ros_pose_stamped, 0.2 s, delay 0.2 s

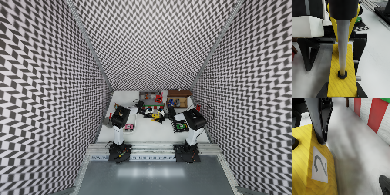R 320 -60 26, 23 83 -50, 93 -34 -13, 105. L 303 1 73, -17 -90 -41, -98 19 0, 34. Camera -112 59 896, 63 1 -77, 0 -100 -1
right_pose: {position: {x: 0.3198, y: -0.0603, z: 0.0260}, orientation: {x: -0.728, y: -0.469, z: -0.373, w: 0.333}}
right_gripper: {position: 0.1046}
left_pose: {position: {x: 0.3025, y: 0.0013, z: 0.0725}, orientation: {x: 0.537, y: -0.646, z: 0.346, w: 0.418}}
left_gripper: {position: 0.0339}

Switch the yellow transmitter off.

right_pose: {position: {x: 0.3140, y: -0.0755, z: 0.0267}, orientation: {x: -0.725, y: -0.475, z: -0.380, w: 0.323}}
right_gripper: {position: 0.1050}
left_pose: {position: {x: 0.3016, y: -0.0019, z: 0.0734}, orientation: {x: 0.531, y: -0.649, z: 0.345, w: 0.422}}
left_gripper: {position: 0.0000}
